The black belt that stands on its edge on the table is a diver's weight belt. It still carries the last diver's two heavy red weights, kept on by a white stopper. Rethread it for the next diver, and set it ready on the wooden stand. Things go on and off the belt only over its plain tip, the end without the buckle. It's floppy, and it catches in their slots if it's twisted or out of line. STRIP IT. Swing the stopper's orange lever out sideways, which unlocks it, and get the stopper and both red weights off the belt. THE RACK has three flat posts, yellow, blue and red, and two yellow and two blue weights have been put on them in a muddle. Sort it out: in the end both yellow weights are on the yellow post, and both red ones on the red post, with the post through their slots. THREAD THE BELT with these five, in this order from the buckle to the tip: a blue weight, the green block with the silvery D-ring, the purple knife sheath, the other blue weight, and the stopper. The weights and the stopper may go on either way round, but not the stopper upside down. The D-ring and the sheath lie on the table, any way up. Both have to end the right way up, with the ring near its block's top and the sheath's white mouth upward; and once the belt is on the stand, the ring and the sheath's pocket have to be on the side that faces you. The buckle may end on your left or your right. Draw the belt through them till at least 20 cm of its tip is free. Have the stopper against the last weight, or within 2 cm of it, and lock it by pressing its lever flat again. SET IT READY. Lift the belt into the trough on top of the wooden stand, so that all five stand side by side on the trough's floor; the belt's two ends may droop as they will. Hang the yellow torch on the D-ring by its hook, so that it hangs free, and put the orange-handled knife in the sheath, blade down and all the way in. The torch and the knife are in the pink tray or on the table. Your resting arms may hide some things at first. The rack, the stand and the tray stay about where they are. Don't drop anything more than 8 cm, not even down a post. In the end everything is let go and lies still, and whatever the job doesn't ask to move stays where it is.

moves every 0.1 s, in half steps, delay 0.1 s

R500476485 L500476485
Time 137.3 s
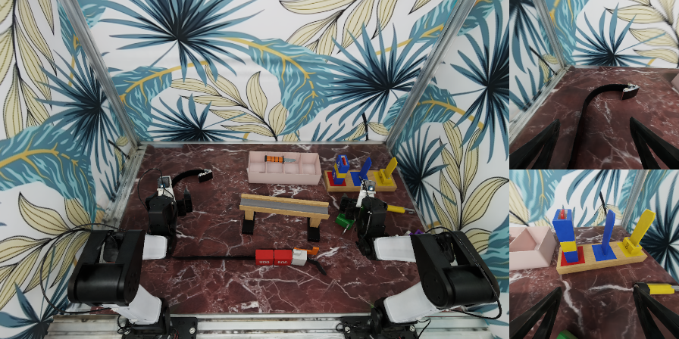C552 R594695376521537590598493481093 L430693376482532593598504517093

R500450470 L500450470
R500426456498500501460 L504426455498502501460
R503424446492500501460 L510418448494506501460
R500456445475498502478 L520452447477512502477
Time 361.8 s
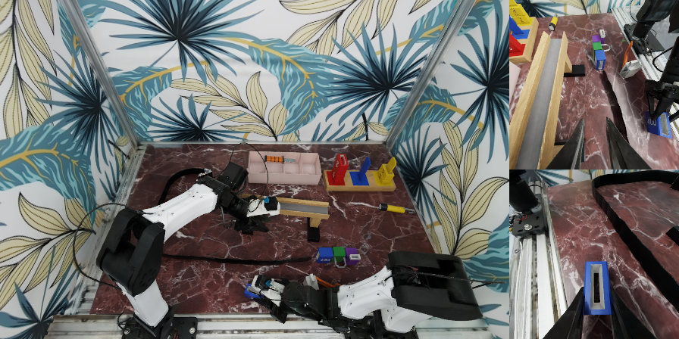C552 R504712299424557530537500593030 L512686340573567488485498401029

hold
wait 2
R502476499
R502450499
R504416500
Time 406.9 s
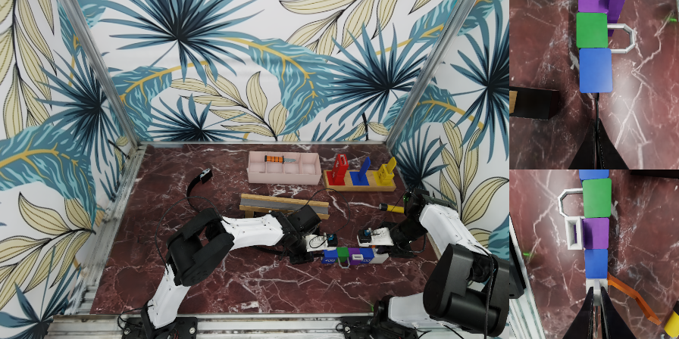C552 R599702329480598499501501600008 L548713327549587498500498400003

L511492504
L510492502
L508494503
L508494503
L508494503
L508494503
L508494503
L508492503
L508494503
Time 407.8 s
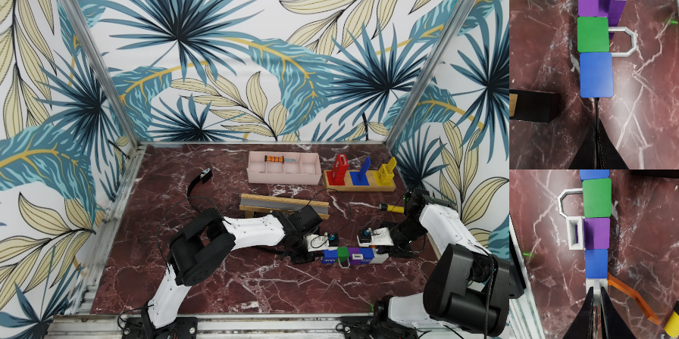C552 R599702329480598499501501600008 L549713327550587499500498400003

L505494502
L505494502
L505494502
L505494502
L505494502
L505494502
L505494502
L505494502
L505494502
L505494502
L505494502501500497539
L505494502501500497539
L488508497498500505526
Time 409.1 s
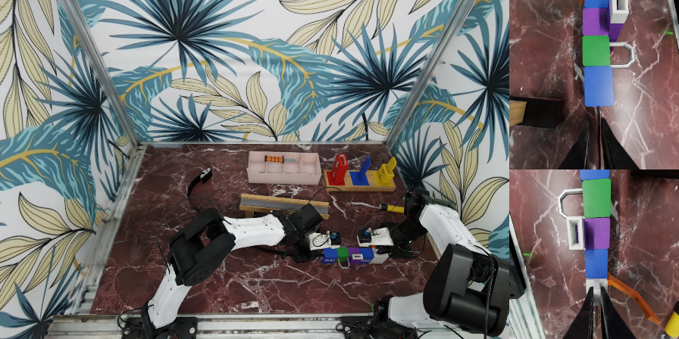C552 R599702328480598499501501600008 L556707330560580502499503400040

L450546481491498524500
L449546479491498524500
L449546479491498524500
L452542480491498524500
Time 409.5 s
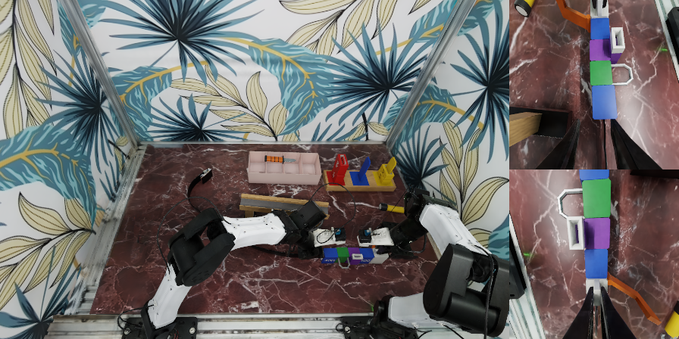C552 R599701328479598499501501600008 L555708329559580502499503400041

L436532484491498515500
L422522491493498505500
L404516496497500497500
L407500508499502487500
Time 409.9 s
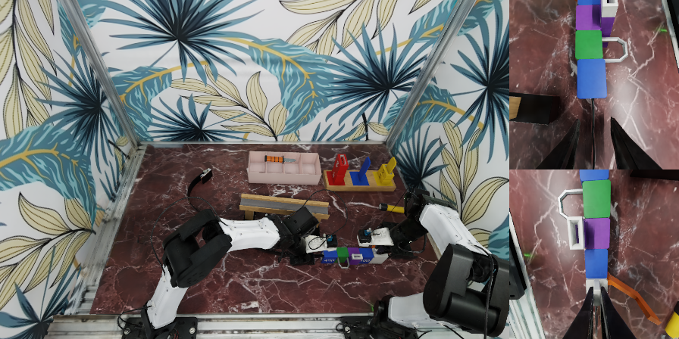C552 R599701328479598499501501600008 L547712326556583499499499400041

L436492513501504487500
L446494506500508491500
L446500502500512496500
L454506494498510501500
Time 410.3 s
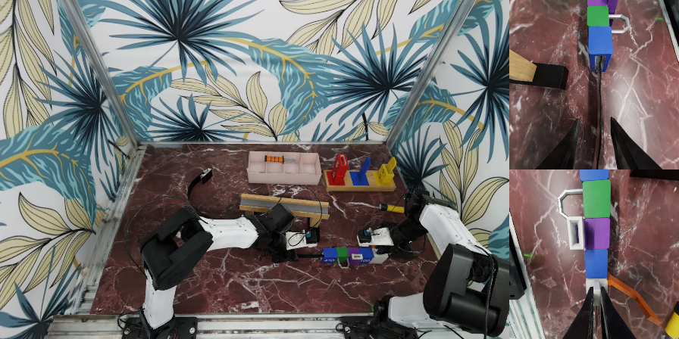C552 R599701328479598499501501600008 L535711328562579500499501400041

L467508495497508503500
L486506493497506503500
L487508490495504504500
L487508490495504504460
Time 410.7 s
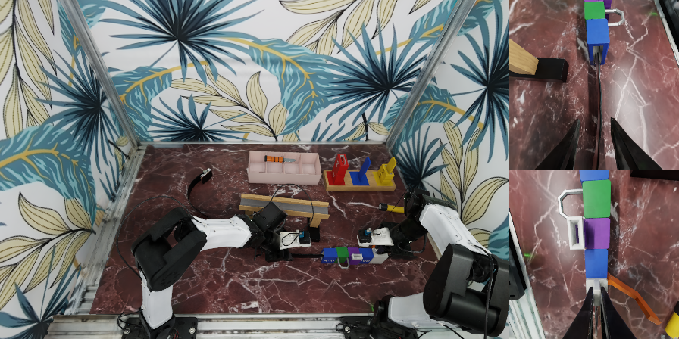C552 R599701328479598499501501600008 L533711329563578499497502400041

L487508490495502504460
L487510490495502504480
L487508495495500504500
L489508496495500504500
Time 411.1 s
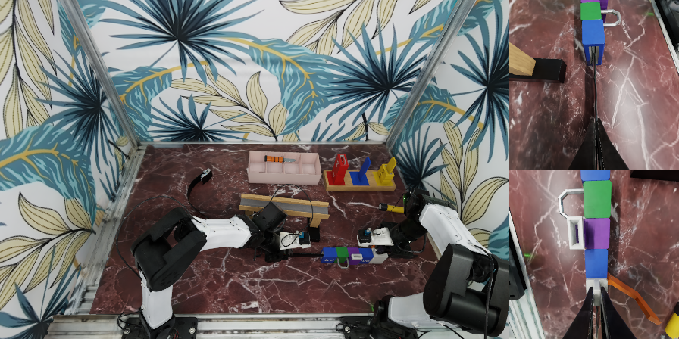C552 R598701328479598499501501600008 L532711328563578498495501400003

L489508496496500506500
L508506494498496505497
L526502491498494505498
L544500491498492505498
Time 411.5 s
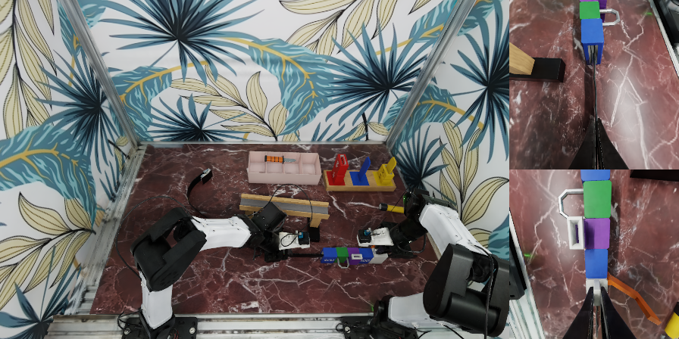C552 R598701328479598499501501600008 L532711328563578497495500400003

L559500496500490504498
L572502501501492502497
L577504510503492501497
L576504514503492501497
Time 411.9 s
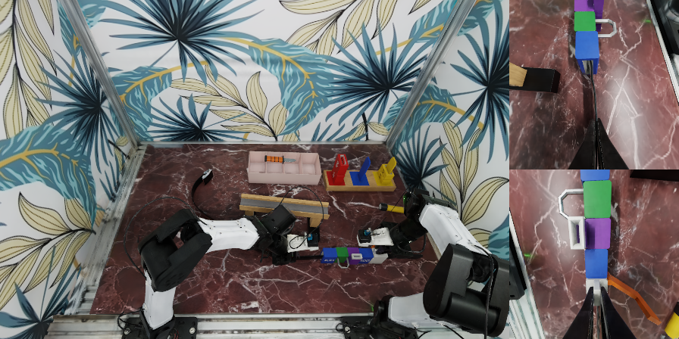C552 R598701328479598499501501600008 L540711326561579496497498400003

L572504514504492500497
L558504512504494498497
L551504511504494498497
L548504509504494498497
